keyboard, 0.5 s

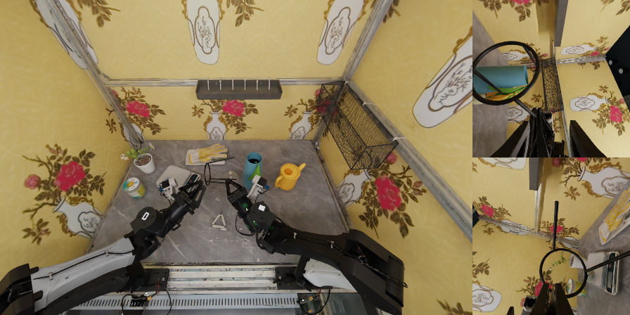R -32 546 335, -53 -7 85, 16 97 19, 5. L -129 525 307, 64 -13 76, -4 -99 -14, 40. Camera 800, -1 77 64, 100 1 0

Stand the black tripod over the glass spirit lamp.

R> a1 x5 L> f1 w1 x1
